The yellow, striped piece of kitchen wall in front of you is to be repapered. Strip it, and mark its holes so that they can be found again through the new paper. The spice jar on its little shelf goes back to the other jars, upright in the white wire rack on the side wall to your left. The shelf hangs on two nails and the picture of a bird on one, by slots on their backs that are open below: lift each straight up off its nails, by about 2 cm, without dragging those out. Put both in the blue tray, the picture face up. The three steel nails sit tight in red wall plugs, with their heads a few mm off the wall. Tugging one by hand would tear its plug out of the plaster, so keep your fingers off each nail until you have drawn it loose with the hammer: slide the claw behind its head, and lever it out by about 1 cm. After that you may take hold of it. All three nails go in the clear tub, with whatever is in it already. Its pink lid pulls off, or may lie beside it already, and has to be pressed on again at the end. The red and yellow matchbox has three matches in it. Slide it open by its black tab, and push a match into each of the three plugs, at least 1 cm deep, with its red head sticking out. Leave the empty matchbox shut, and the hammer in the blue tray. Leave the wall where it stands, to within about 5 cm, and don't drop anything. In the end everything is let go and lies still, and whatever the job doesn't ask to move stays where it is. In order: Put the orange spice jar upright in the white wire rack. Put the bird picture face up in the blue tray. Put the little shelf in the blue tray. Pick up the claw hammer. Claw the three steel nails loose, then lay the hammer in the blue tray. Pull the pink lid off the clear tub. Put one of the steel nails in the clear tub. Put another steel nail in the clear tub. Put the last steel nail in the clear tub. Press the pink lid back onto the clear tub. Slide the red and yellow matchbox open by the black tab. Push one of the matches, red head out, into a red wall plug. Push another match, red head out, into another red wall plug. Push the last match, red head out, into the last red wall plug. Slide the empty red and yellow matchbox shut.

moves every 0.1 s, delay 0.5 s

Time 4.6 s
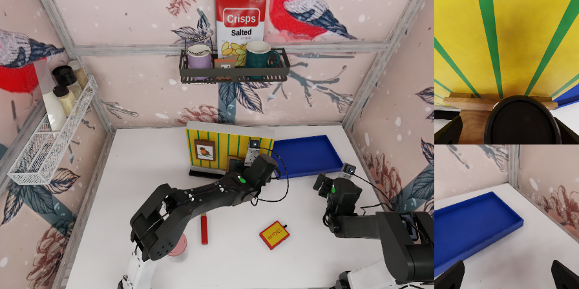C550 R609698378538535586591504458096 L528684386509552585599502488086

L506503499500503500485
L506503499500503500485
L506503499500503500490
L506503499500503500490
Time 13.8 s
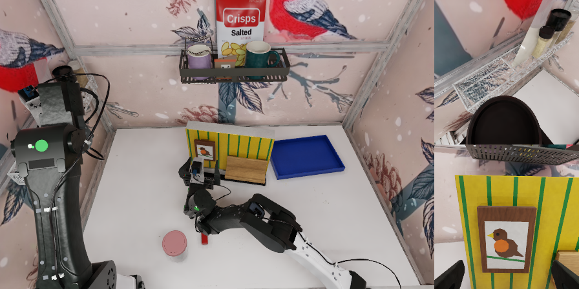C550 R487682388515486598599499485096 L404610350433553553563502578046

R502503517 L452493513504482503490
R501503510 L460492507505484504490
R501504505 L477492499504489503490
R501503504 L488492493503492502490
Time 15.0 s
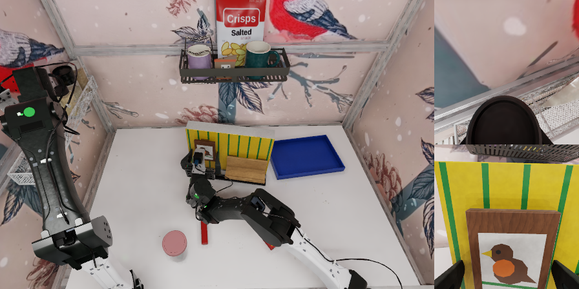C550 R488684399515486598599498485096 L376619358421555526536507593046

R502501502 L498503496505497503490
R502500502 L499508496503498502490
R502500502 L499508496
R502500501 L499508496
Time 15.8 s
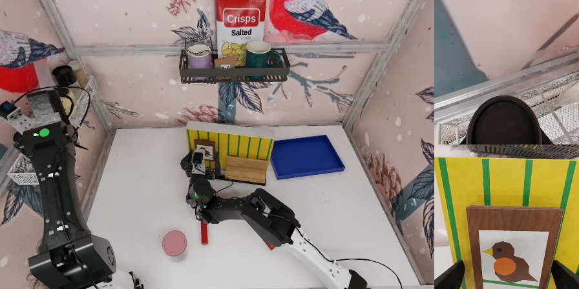C550 R488684399514486598599499485096 L375627357418549529534501594046

L501509495498499498490
L501509495498499498490
L501509495498499498490
L501509495498499498490
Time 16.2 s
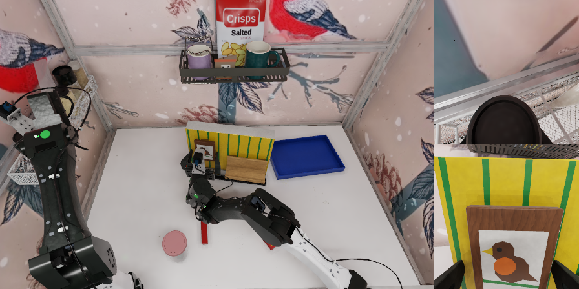C550 R488684399514486598599499485096 L375626357418548529534501594046

L501509495498499498490
L501509496498499498490
L500509496497499498490
L500509496497499498490
L501509496497499498490
L501509496497499498490
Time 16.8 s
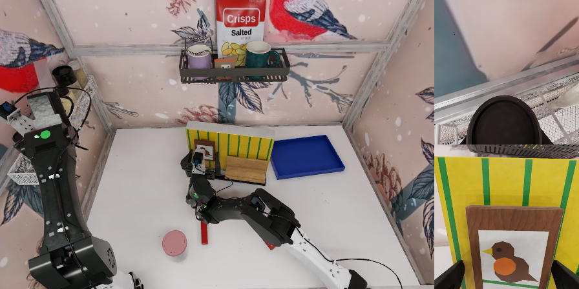C550 R488684399515487598599499485096 L375626357417548529534500594046

L500509496497499498490
L500509497497499498490
L500509497497499498490
L500509497496499498490
L500509496496499498490
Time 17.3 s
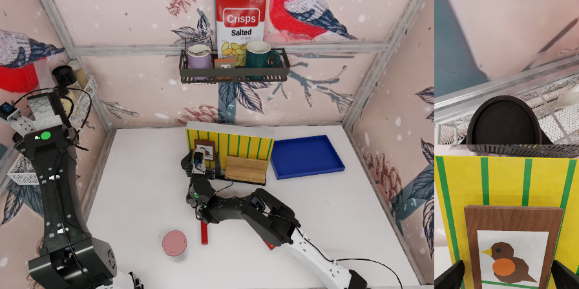C550 R488684399515487598599499485096 L375626357417548530534500594046

L500509497496499498490
L500509497496499498490
L501509497496499498490
L501509497496499498490
L500509497496499498527
L500509497496499498527
L500508497497499498519
L500504499
L499503499
L499502500
R500499500500500500466 L512498496
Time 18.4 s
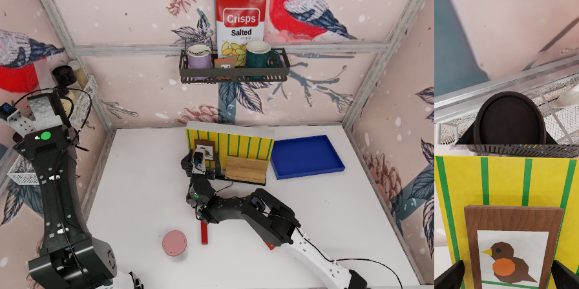C550 R488685399515487598599499485096 L375627357417548529533500594062

R500499500500500500467 L525494491
R500500500500500500482 L538489485500501501500
R500499500500500500487 L545483480501502503500
R500499500500500500487 L546486474502510503500
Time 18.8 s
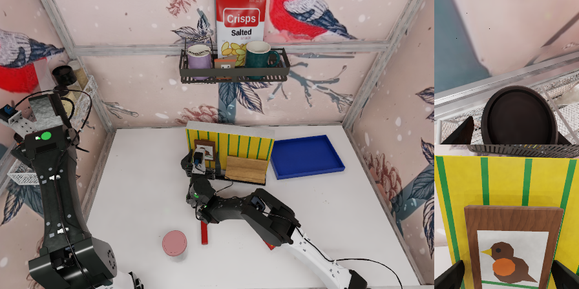C550 R488684399515487598599499485096 L375628356418550528533501594071

R500499499500500500487 L545495473501517503500
R500499499 L541507478499527501500
R500499500 L540509489500535501500
L540511498500541500500
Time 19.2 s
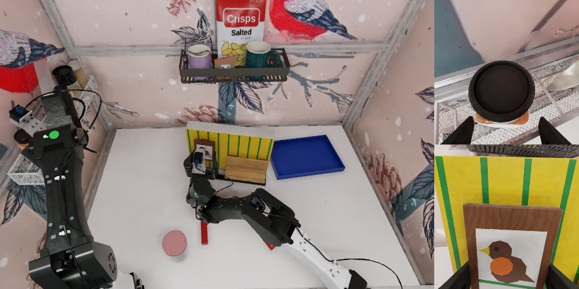C550 R488684399515487598599499485076 L383628356420551530536502593071

L543511504501545500500
L542513507501547501500
L544516508502549501500
L544523509502551502500
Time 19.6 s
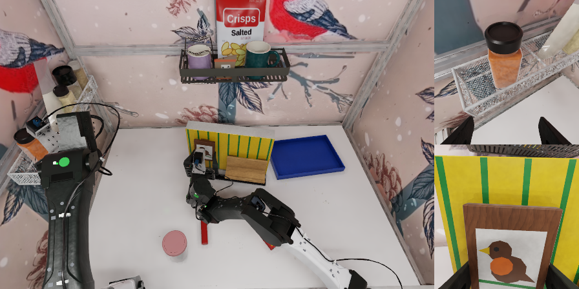C550 R488684399515487598599499485076 L398629347426551544552502585071

L545527509504552502500
L545532510505553502500
L545535510507555502500
L545535509508556503500
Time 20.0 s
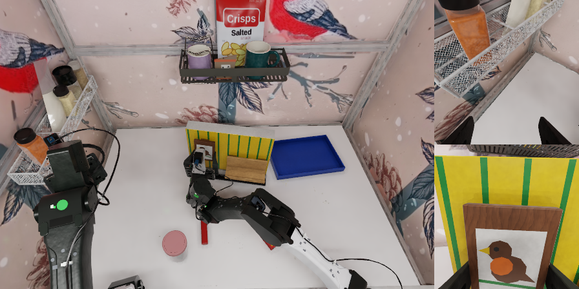C550 R488684399515487598599499485076 L408637343449554567580500560071

L545534507510556503500
L544534506511555503500
L542536503511554502500
L538532500511548502500
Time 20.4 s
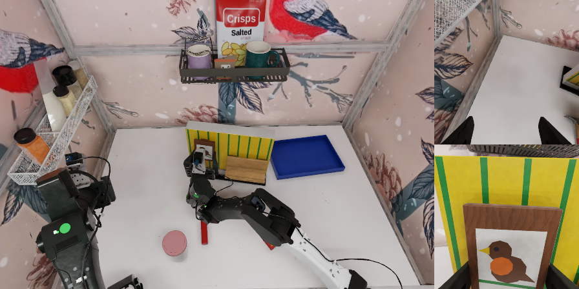C550 R488684399515487598599499485076 L417652342482558580597497524071

L534527498511543501500
L525511497511530501500
L518497498511519501500
L513490498510511500500
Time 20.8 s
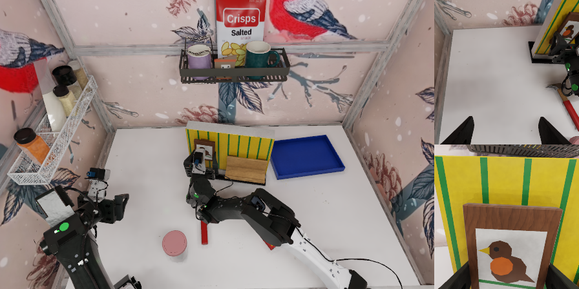C550 R488684399515487598599499485076 L426668343522557579597495476071

L510490499507507498500
L509491499505505497500
L509491499504504497500
L508492500503503496500
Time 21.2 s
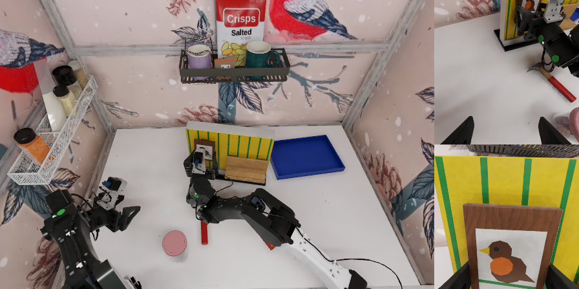C550 R488684399515487598599499485076 L433680343549556567583495444071

L508492500503503496500
L508492500503503496500
L508492500503503496500
L507492500503503496500
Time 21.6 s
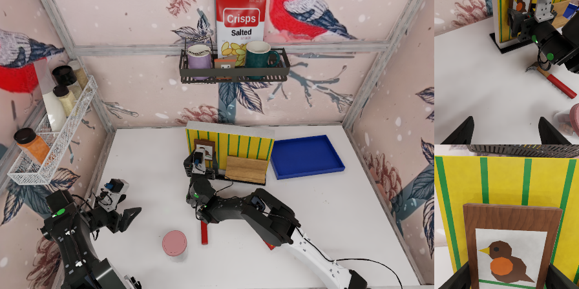C550 R488684399515487598599499485076 L434680343551554567580499440071

L507492500503503496500
L507492500503503496500
L508492500503503496500
L507492500503503496500
L506493500503502497500
L505493500502502497500
L505494500502502497500
L505494500502502497500
L505494500502502498500
L504494500502502498500
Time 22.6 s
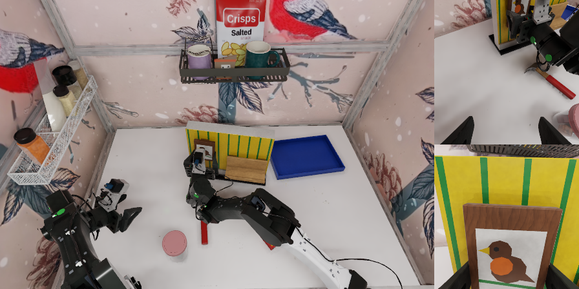C550 R488684399515487598599499485076 L434679343552553567579499439071

L504494500502502498500
L504494500502501498500
L504494500502501498500
L504494500502501498500
R498489496501499503490 L504494500502501498500
R495479492503498506490 L504494500502501497500
R497473493503499506490 L504494500502501498500
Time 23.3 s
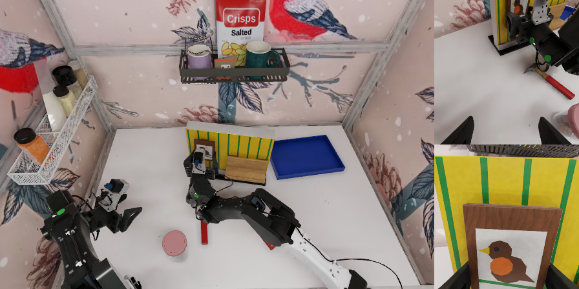C550 R488684399515487598599499485076 L434679343552553567579499439071

R498468494504499506490 L504494500502501498500
R498466494504499506490 L504495500
R498464494504499507490 L503495500
R499463494504499507490 L503496500
R499464494504499506490 L503496500
R499473494503499505490 L503496500
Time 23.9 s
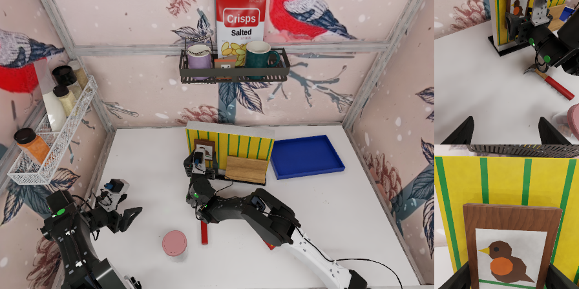C550 R488684399515487598599499485076 L434679343553552567579499439071

R498483495502499504490 L503496500
R498486495502499504490 L503496500
R498486494503499504490 L503497500
R498485494503499505490 L502497500
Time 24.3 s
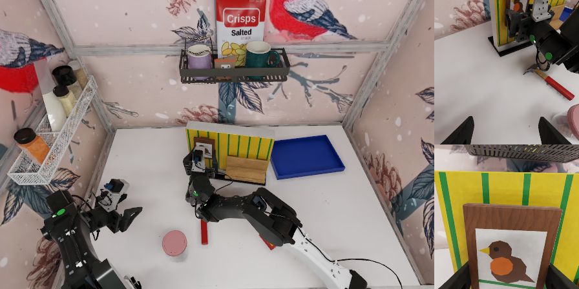C550 R488681399515487598599499485076 L435678343553552567579499438071

R498484494503499505490 L502498500
R499485494503499505490
R499485494503499505490
R499485494503499505490
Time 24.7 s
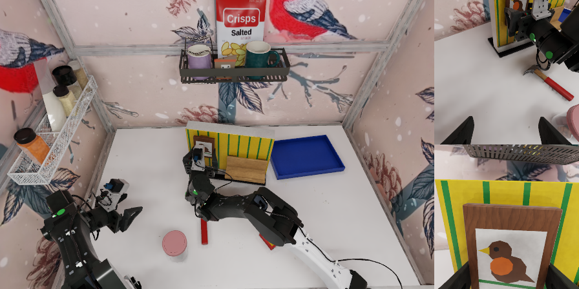C550 R488680399515487598599499485076 L435678343553551567579499438071

R498485494503499505490
R498485494503499505490
R499485494503499505490
R499484494503499505490
R499485494503499505490
R499485494503499505490
R499484494503499505490
R499485494503499505490
R499485494503499505490
R499485494503499505490
R499485494503499505490
R499485494503499505490
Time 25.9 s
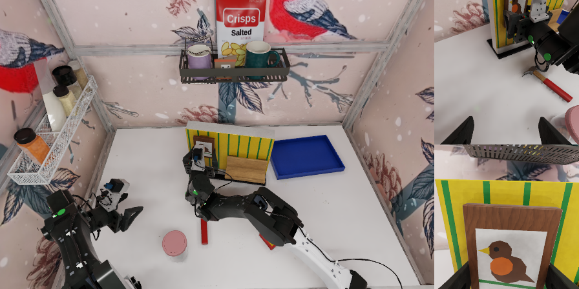C550 R488680399515487598599498485076 L435678343554551567578499438071

R499485495503499505490
R500486496503499505490
R502488498502500504490
R502492499502500503490
R502494500
R502495500
R502495500
R502496500
